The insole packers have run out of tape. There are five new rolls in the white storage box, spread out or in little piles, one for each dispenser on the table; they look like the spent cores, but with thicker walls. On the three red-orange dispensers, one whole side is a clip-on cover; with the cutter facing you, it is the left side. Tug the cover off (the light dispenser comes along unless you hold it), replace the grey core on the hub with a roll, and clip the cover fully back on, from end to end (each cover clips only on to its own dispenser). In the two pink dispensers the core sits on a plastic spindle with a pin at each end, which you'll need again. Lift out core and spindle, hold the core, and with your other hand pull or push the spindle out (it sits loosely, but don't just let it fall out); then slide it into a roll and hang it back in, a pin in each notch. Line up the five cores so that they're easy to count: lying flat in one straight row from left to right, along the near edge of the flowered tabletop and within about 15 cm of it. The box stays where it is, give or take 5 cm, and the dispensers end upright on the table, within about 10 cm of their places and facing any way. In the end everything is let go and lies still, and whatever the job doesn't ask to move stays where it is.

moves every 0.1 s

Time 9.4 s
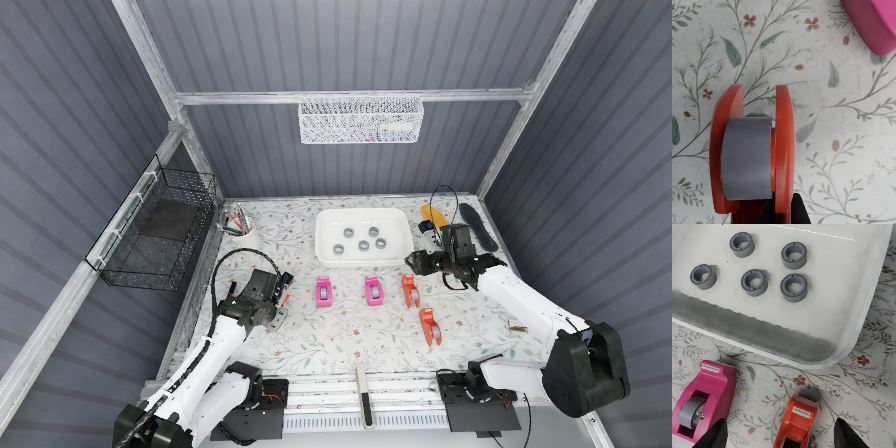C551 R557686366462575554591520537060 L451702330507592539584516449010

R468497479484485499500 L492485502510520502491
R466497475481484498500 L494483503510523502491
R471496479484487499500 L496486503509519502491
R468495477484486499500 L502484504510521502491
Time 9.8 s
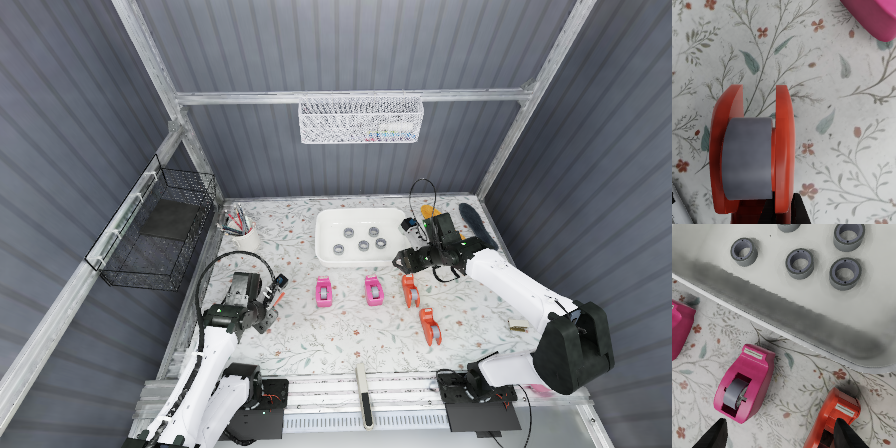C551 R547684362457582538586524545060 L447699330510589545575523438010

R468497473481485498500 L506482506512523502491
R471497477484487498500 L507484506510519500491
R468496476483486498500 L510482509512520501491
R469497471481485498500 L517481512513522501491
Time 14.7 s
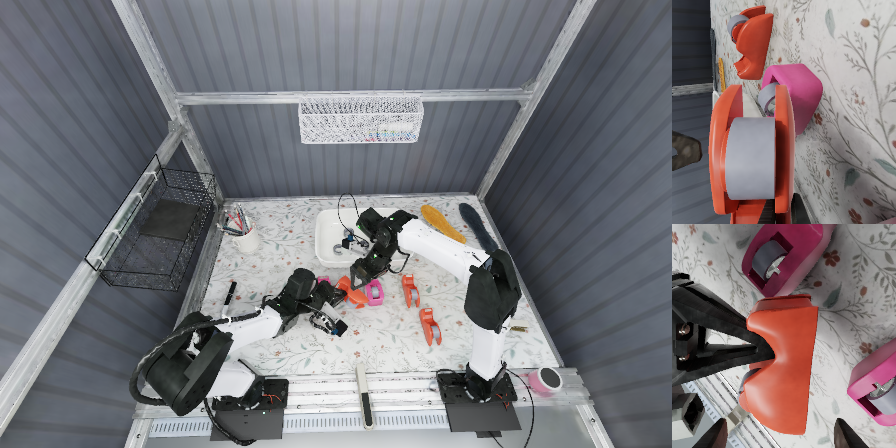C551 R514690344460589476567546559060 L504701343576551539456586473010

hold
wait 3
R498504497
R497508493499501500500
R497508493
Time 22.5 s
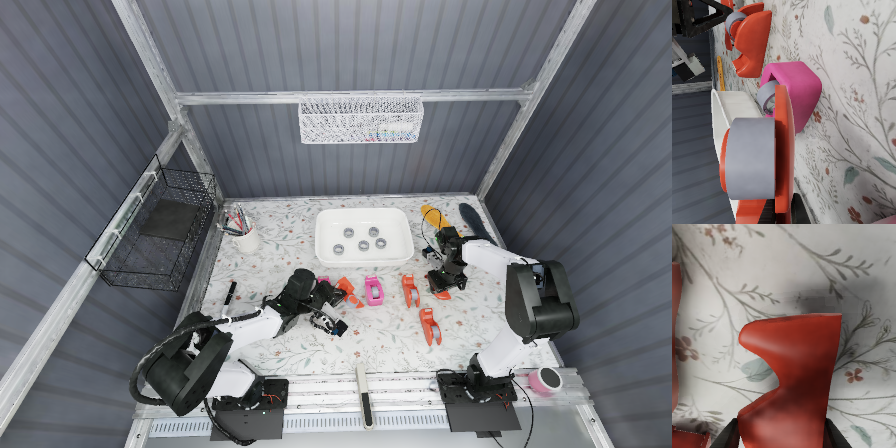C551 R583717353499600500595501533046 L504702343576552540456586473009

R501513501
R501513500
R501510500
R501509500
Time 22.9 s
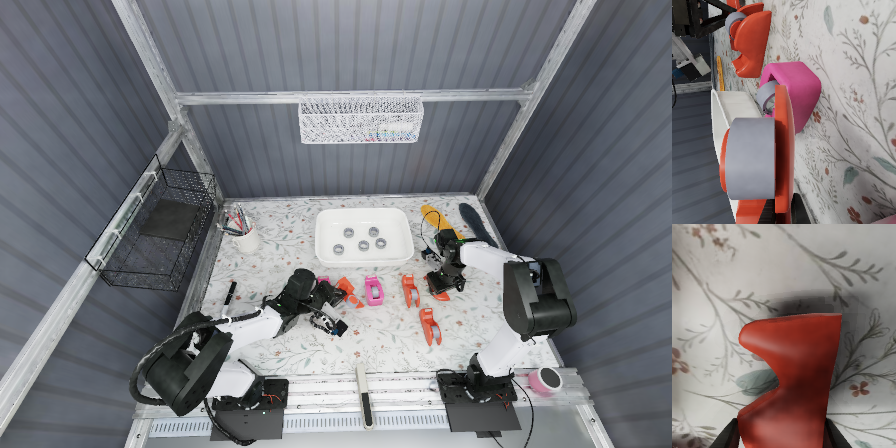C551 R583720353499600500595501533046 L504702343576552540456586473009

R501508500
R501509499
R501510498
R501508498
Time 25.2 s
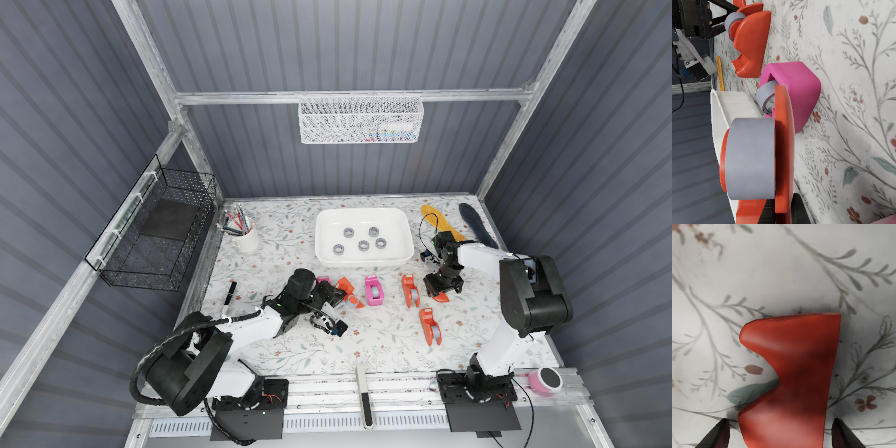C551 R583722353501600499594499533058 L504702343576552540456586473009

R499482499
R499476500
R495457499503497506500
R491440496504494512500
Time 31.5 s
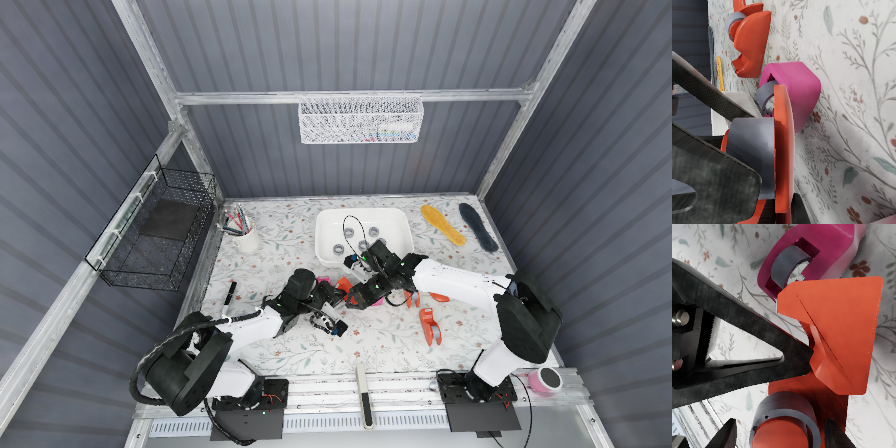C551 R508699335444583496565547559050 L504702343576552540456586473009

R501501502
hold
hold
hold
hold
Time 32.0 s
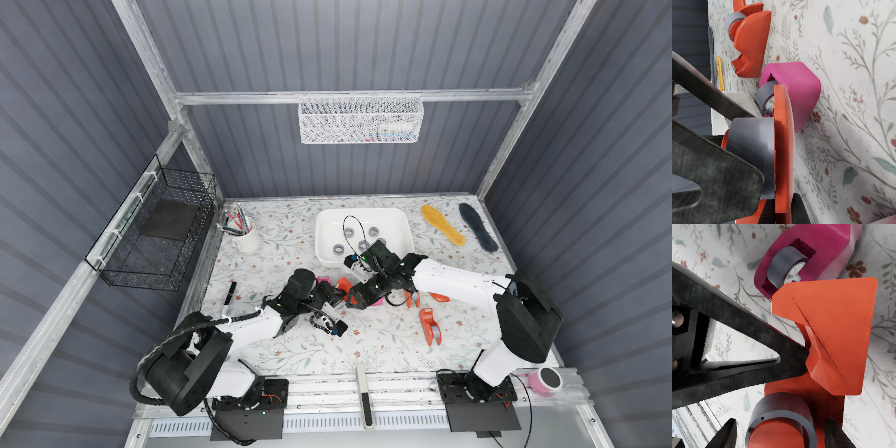C551 R508699336444583497566546559050 L504702343576552540456586473009

R500499500500501500460
R500499500500500500460
R500500500500500500466
R500499500500500500466
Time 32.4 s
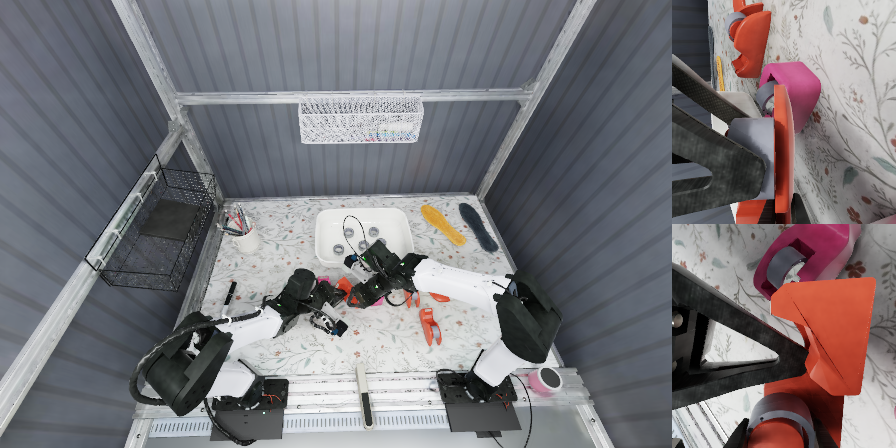C551 R509699336444583497566546559035 L504702343576552540456586473009

R500499500500500500466
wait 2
R502496501
R503493502
R505490503
R505487502
R507482503
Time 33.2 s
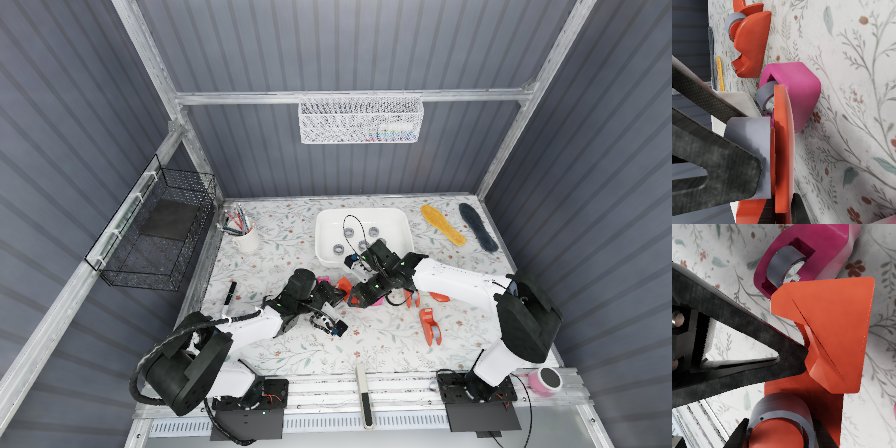C551 R509699336445583497566547559035 L504702343576552540456586473009

R508479504
R509477505
R510476505
R512475504
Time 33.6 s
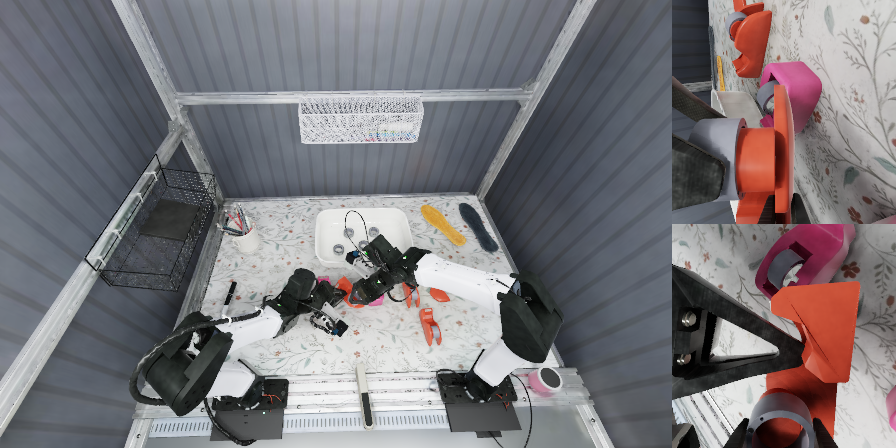C551 R510696337445583495566547558035 L504702343576552540456586473009

R513474504
R524481495505501495490
R532486486508501491490
R535490481508501490490
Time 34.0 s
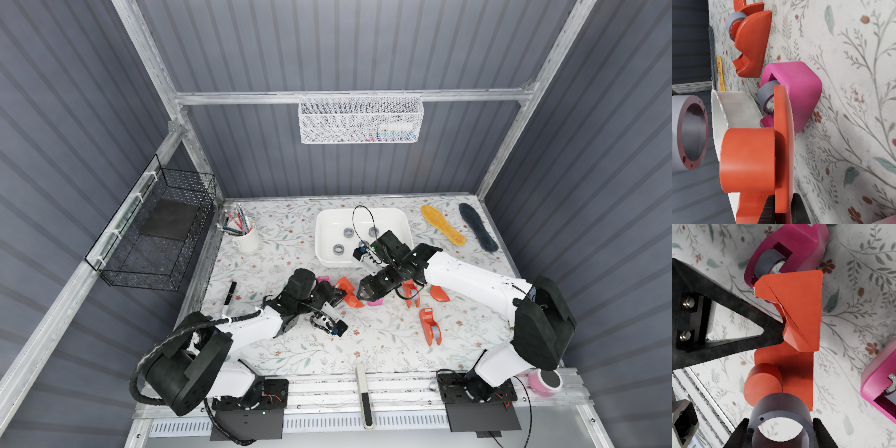C551 R517691337448586501570542558035 L504702343576552540456586473009

R538502475508501487490
R538511474507502485490
R536516475506502485490
R535518476507503486490
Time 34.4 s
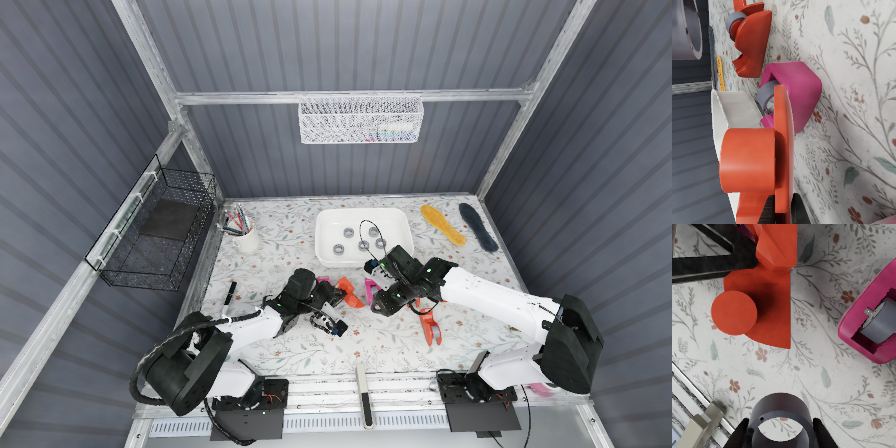C551 R527695329460591506575529560035 L504702343576552540456586473009

R533520477508504487490
R530520479507504488490
R527522482508504489490
R524524485508505489490
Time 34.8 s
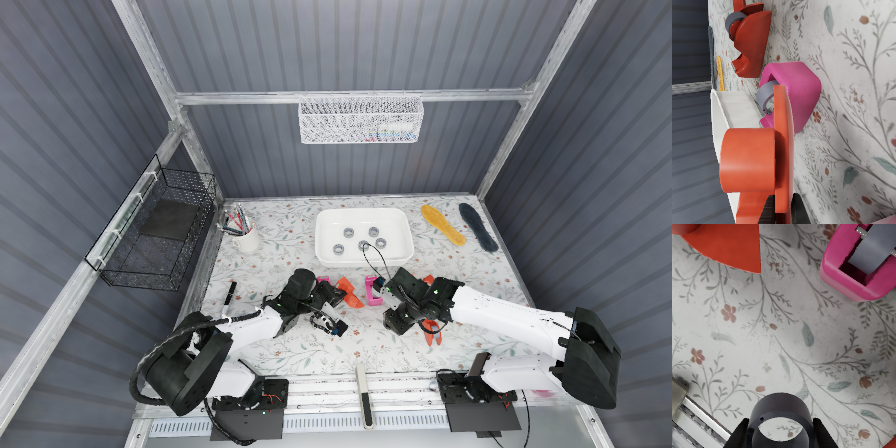C551 R536703320473596511578515561035 L504702343576552540456586473009

R519519489507504492490
R516520492508505493490
R514518495508505495490
R513519493508504495490
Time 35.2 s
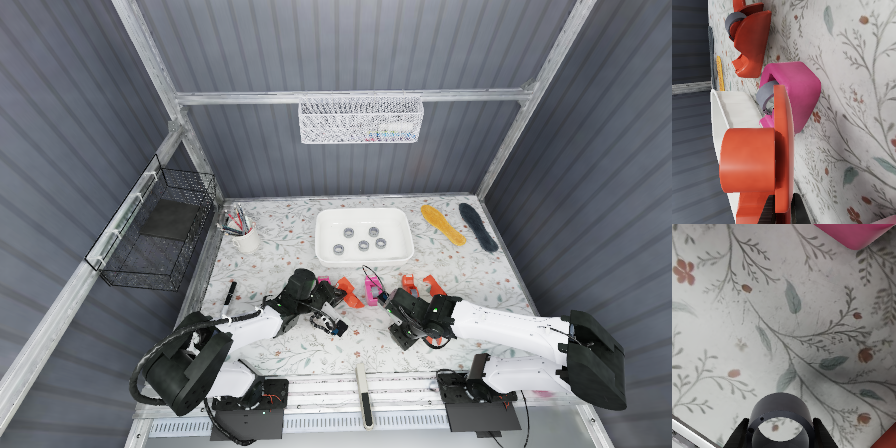C551 R542712315483597516580505560035 L504702343576552540456586473009

R509511497506504497490
R503509502506503499490
R500509505505503501490
R500509503504502501490
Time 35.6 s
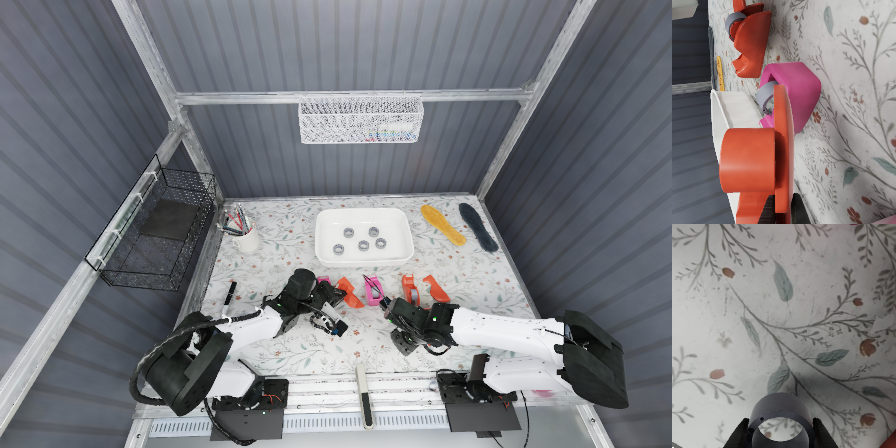C551 R544716314485597519581501558035 L504702343576552540456586473009

R501510502
R500508502
R500509502
R500509502
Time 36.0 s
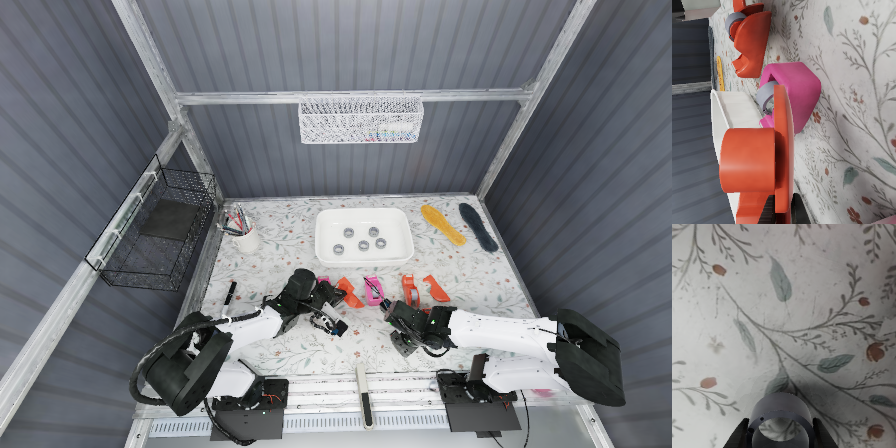C551 R544719315485597520582501558035 L504702343576552540456586473009

R500506502
R500505502
R501504501
R502505501
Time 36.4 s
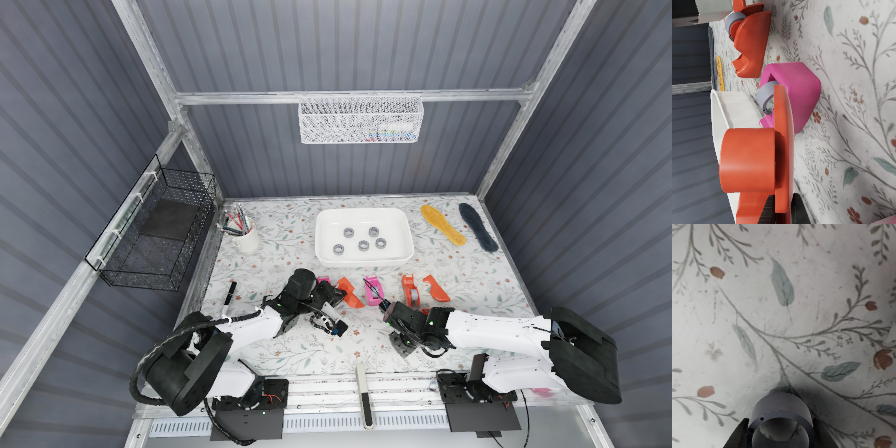C551 R543720315484597521582501558035 L504702343576552540456586473009

R503506500
R502504501
R502502501
R502501501
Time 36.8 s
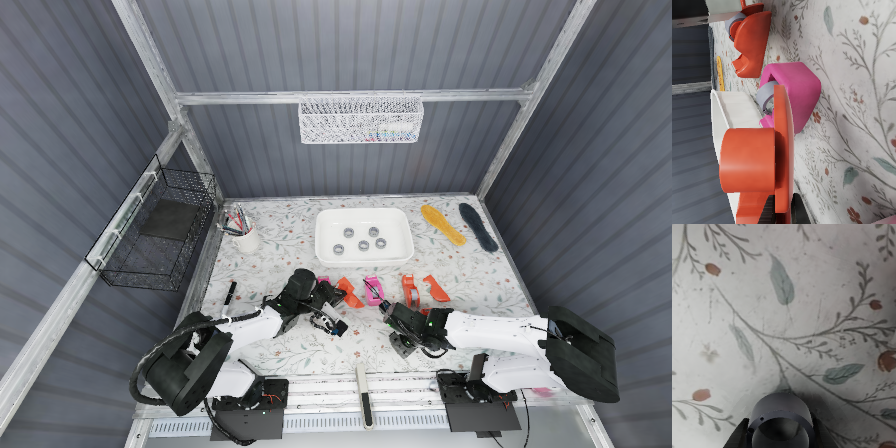C551 R543721315484597521582501558035 L504702343576552540456586473009

R502501501
R503501500
R503501500
hold
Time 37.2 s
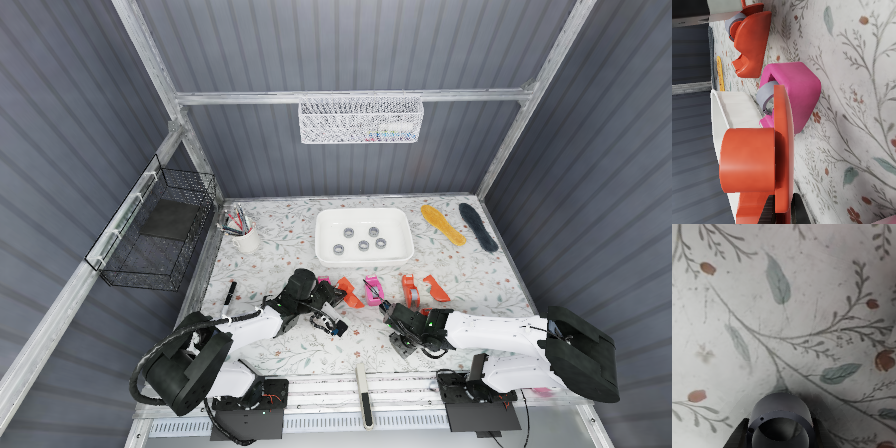C551 R544722315485596521582500557035 L504702343576552540456586473009

hold
hold
hold
R500499499499500500514
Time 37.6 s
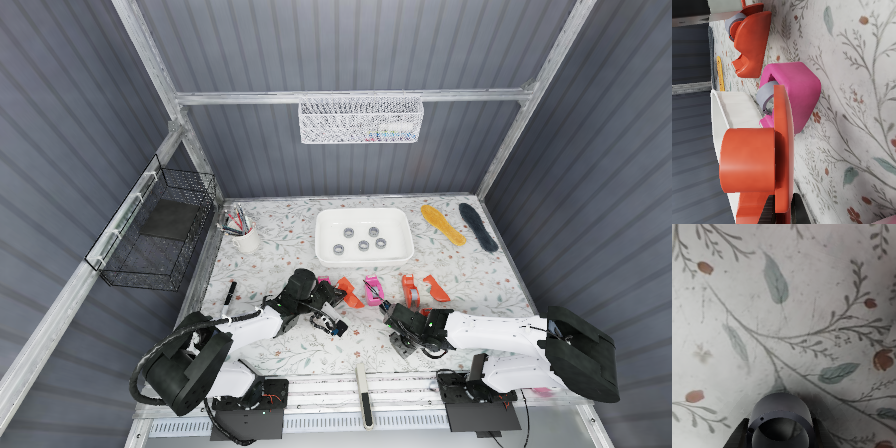C551 R544722315485596522582500557035 L504702343576552540456586473009

R500499500499500500512
R500499500499500500511
hold
hold
hold
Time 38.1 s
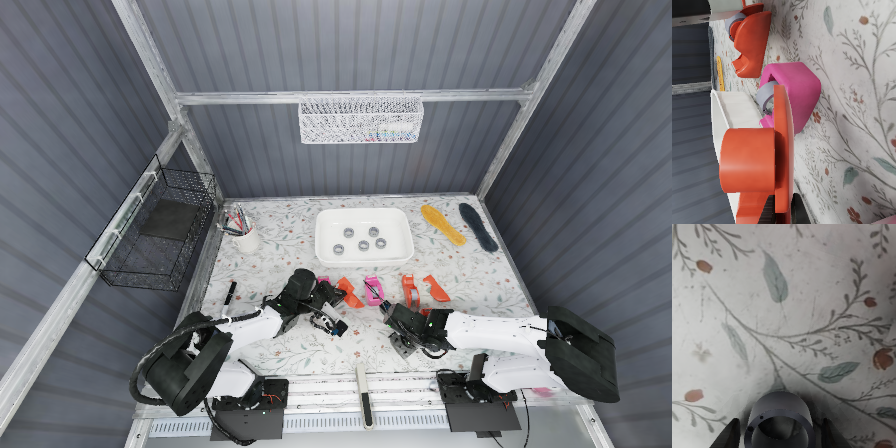C551 R544722315485597522582500557046 L504702343576552540456586473009

R499489500
R499478500
R498469501
R497464502
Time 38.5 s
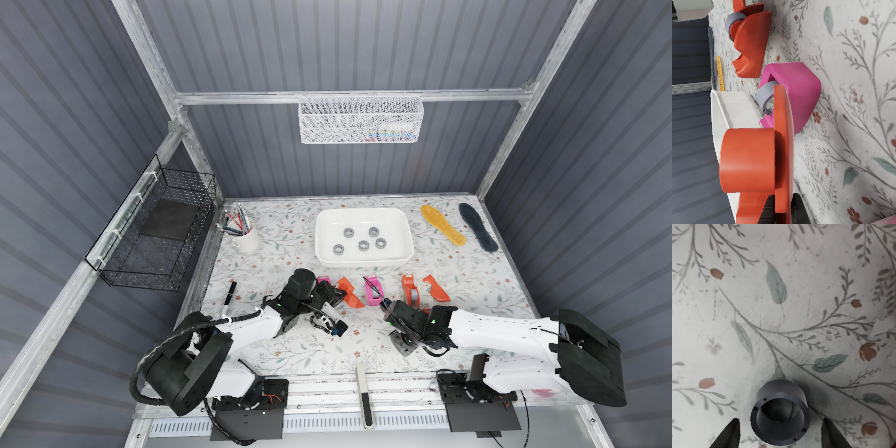C551 R544716315485596522582500557046 L504702343576552540456586473009

R500458515500502500500
R502453527499503499500
R502458537499503499500
R502469536498501498500
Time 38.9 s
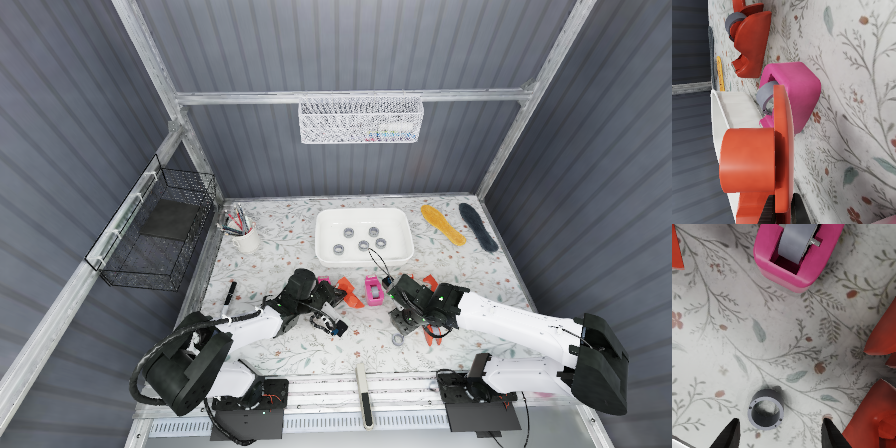C551 R543701326484595526586501551046 L504702343576552540456586473009

R503481532496499496500
R502491518496498497500
R498490522498498499500
R498490528
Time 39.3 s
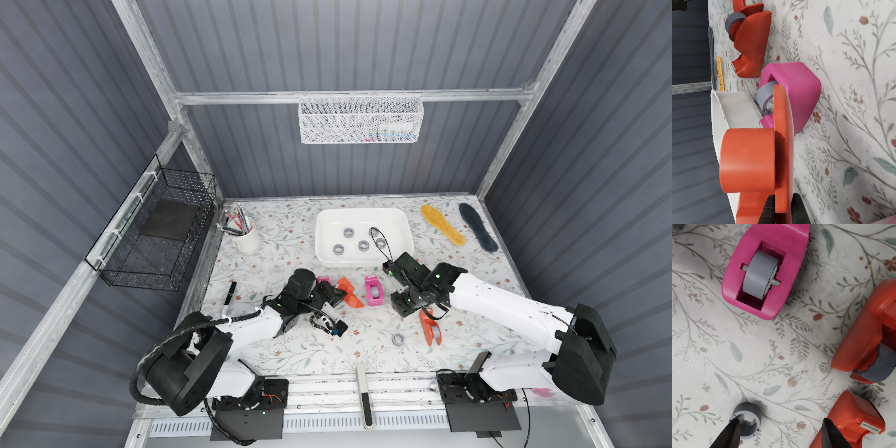C551 R544697335487596523587499549046 L504702343576552540456586473009

R495488538499499500500
R496491530
R495493529500499501500
R496494532499499500500
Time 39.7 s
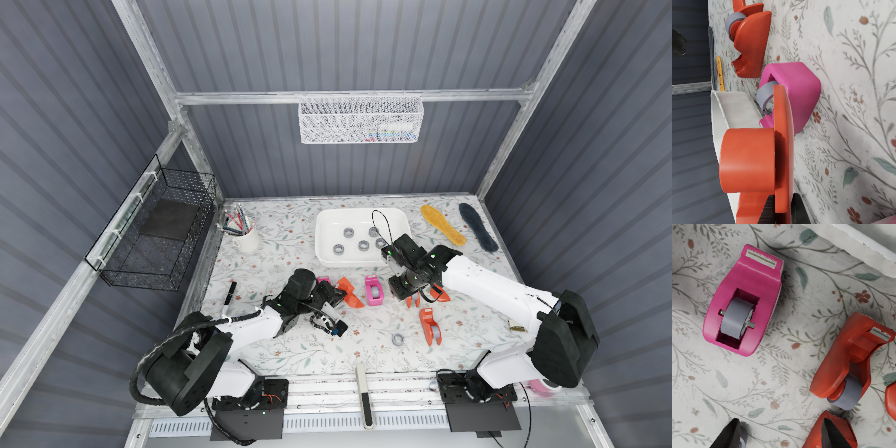C551 R544695344489596524588499547046 L504702343576552540456586473009

R494493541499500501500
R495495533
R496497530500499501500
R496498532499499501500
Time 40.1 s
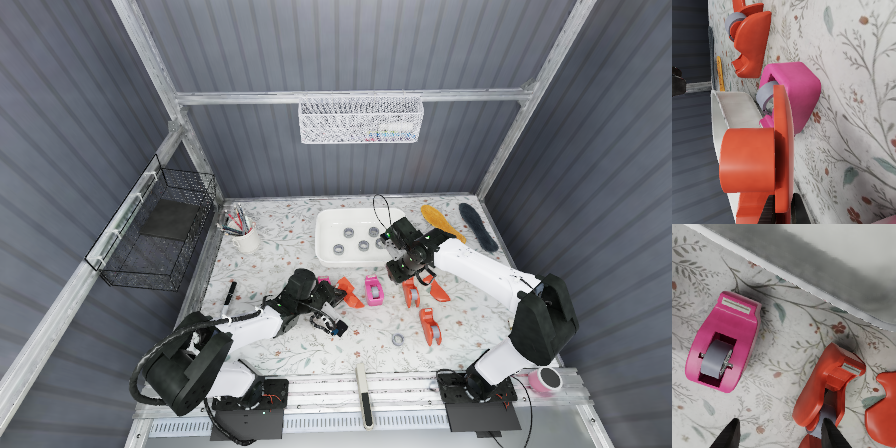C551 R544693357489597524589499545046 L504702343576552540456586473009

R494497542500500501500
R495499533
R496501531500500501500
R496502533499500501500
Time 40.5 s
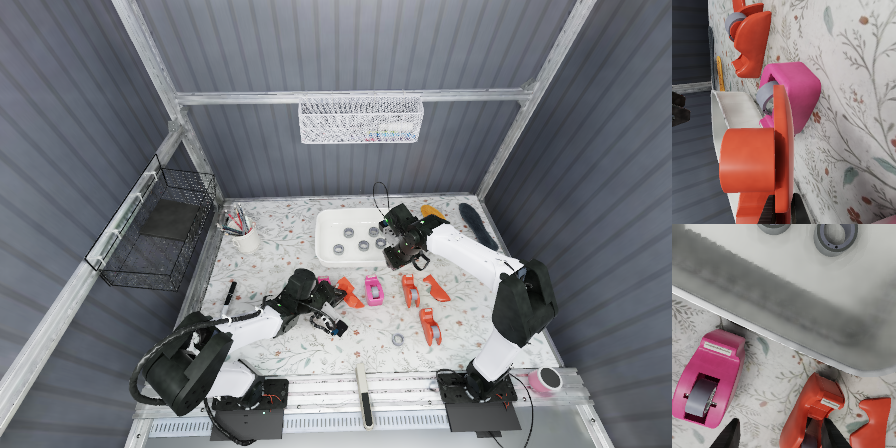C551 R543693368490596524590498543046 L504702343576552540456586473009

R494502543
R496502533499500501500
R497505531499500501500
R497507531499500501500
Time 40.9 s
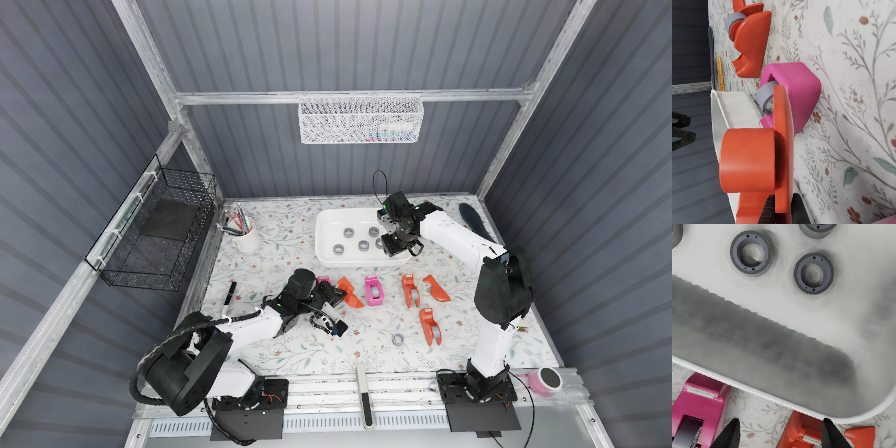C551 R543693380491596525591498540046 L504702343576552540456586473009

R494509541499501501500
R495509530
R498515529
R498518528498500501500
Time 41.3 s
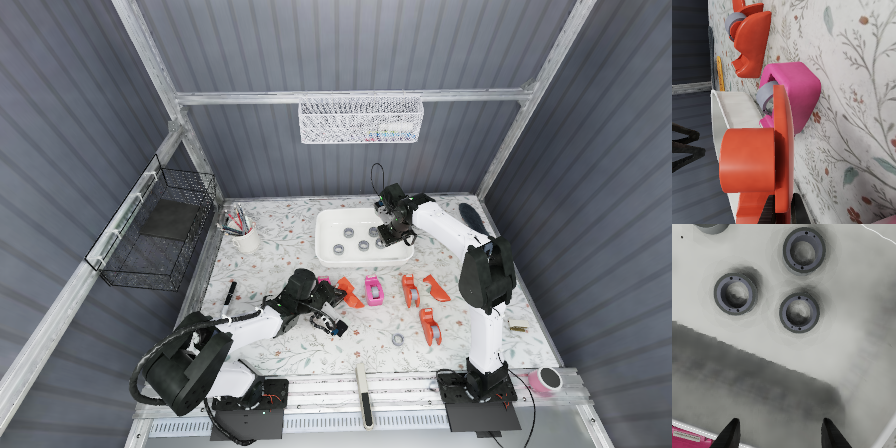C551 R542696390491596525592498539046 L504702343576552540456586473009

R496520535499500501500
R496526532499501501500
R498527525
R497524519
